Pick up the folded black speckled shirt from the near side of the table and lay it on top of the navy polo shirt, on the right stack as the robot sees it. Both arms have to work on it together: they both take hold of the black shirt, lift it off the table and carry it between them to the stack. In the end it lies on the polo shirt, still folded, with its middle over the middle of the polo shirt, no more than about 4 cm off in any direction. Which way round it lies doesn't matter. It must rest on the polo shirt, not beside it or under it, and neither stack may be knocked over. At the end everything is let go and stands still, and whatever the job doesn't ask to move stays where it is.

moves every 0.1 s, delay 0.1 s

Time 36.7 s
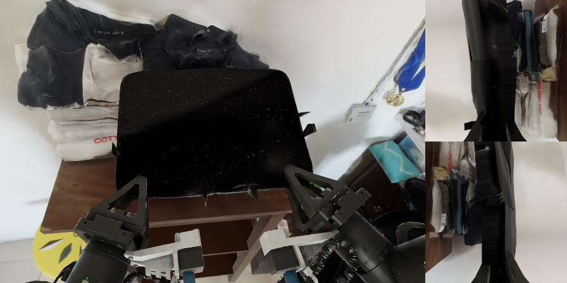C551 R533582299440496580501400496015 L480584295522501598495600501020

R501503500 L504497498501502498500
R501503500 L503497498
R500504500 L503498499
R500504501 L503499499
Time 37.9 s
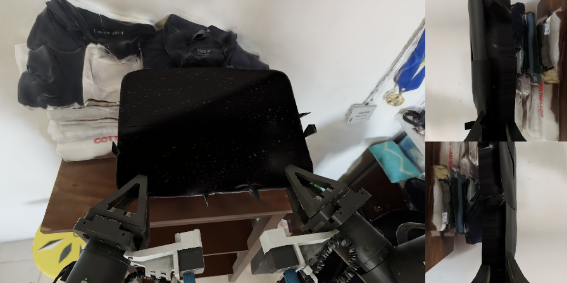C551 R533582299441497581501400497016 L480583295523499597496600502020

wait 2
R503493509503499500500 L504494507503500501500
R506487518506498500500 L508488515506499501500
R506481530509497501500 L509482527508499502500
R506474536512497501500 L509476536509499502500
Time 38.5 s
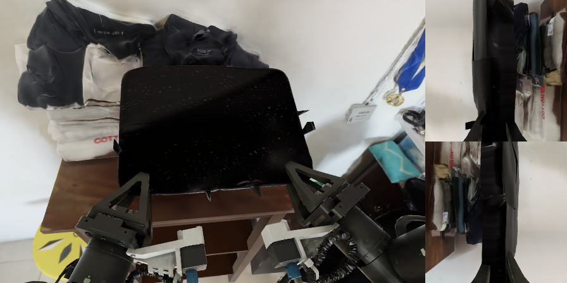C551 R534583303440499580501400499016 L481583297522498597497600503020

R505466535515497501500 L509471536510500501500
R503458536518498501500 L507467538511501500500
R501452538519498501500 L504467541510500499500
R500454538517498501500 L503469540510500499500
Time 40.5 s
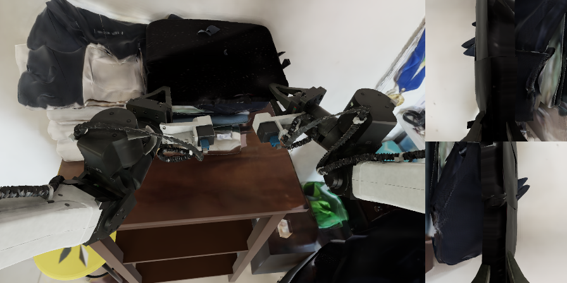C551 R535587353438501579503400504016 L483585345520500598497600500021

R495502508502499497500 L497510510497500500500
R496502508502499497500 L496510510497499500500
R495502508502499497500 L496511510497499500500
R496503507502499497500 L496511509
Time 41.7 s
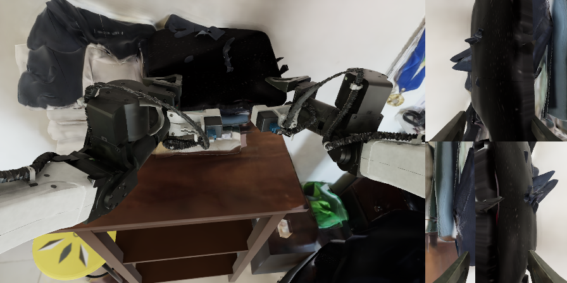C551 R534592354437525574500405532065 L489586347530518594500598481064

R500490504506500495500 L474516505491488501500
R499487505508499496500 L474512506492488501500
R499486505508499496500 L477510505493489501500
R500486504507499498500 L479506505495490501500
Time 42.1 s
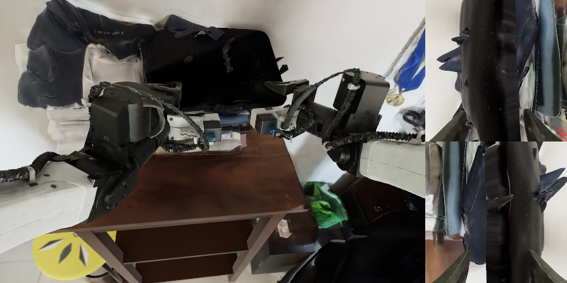C551 R534593354438527574498406533066 L488590346529524593500597475064

R500489503505500499500 L483503504498492501500
R500492502504500499500 L490501502499495501500
R500493502 L495499500
R500494502 L498498500
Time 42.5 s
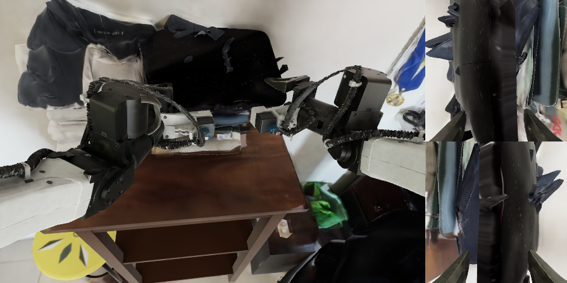C551 R534592354438526574496405530066 L483592348522528593502596471065

R500496501 L500497500
R500497500 L501497500
L501499500
hold
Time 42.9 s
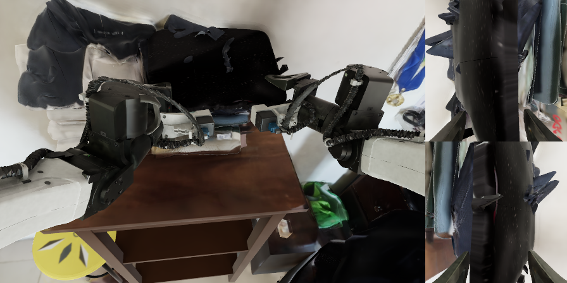C551 R534590355438524575495404528066 L483591347521528594502596471065

hold
R500502500
R500502500
hold
hold
R500502500
hold
hold
R500502500
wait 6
R501507493494500500529 L500504493496500500529
R503511486489500499529 L501509486491500499529
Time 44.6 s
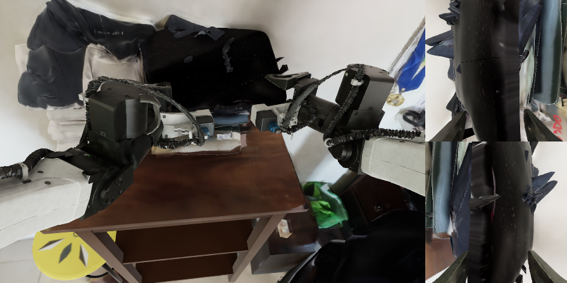C551 R534590355438524575495404527072 L483591347521527594502596472072

R508517473485500498515 L499516473486500498515
R512520463483500497500 L498526462481500498500
R511519467486500498500 L498531466482500498500
R513523466486499498500 L498535464483501500500
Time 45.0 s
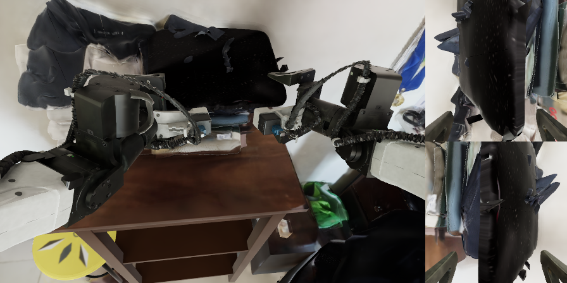C551 R535590349439531573494406535093 L481588342521530593505595468093

R512523467487499499500 L498535465485501501500
R512520465489498499500 L498532464486501501500
R509515467491497500500 L499525468488501501500
R505513471492496501500 L499523473489500501500
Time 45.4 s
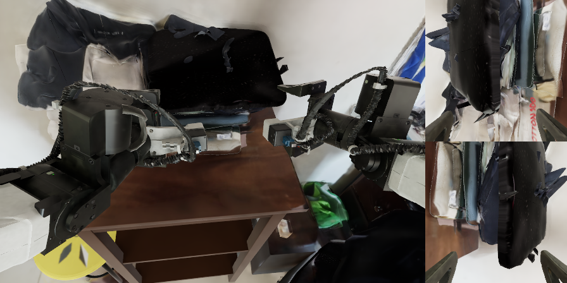C551 R540592343442537573493409541093 L480590334522537590506592461093

R502514476493495501500 L499526478490500501500
R500514477493495502500 L499527480490500502500
R500512479493495502500 L498525482490500502500
R501509479494496502500 L498522483490500502500
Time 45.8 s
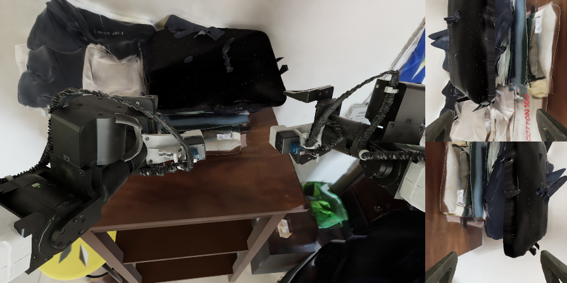C551 R542592339442539572493410543093 L480590330523538589506591459093

R501508479494496502500 L498520482491499502500
R501507479494496502500 L498521482490500502500
R499509481494496502500 L498523483490500502500
R498510483494496502500 L498524487491499502500
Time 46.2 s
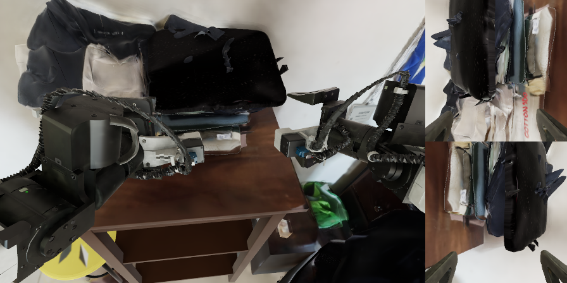C551 R543591336443540571493411544093 L479588327524539589506591459093

R497511486494496502500 L499526489491499502500
R497511487495496502500 L500526490491500502500
R497510488495496502500 L500526490492500503500
R497509488496496502500 L500525490492500503500
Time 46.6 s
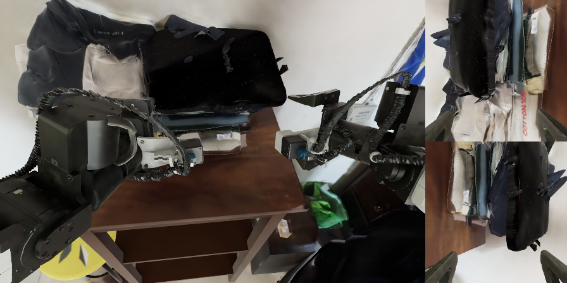C551 R543591335442541570492411545093 L479589326524540589507590457093

R497508490496497502500 L500521492493500502500
R498506493497498502500 L499513496495499501500
R499503496 L499507499
R500501498 L500504500
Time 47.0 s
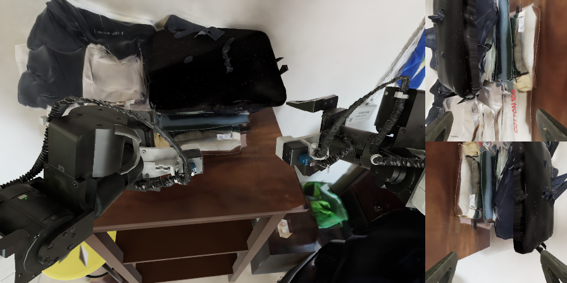C551 R543593333440542568492413548093 L479594324523546586505588452093

L500503500
L500502501
hold
hold
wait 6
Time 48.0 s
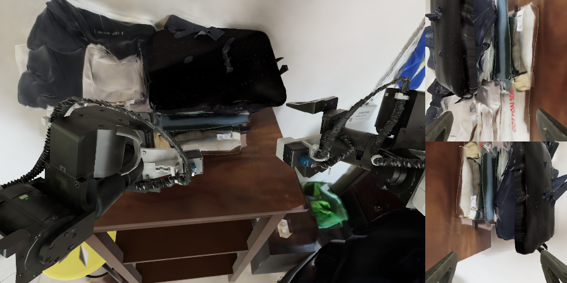C551 R543593332439543567493413549093 L479594324522546586505587451093

hold
hold
hold
hold
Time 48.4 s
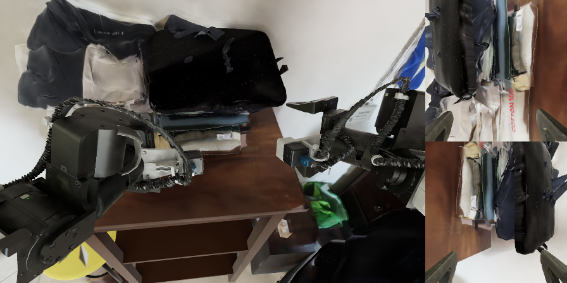C551 R543593332439543567493413549093 L479595324522547586505587451093

hold
hold
hold
hold
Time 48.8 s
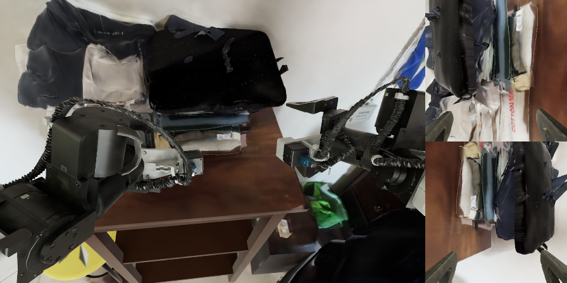C551 R543593332439543567493413549093 L479595324522547586505587451093

done
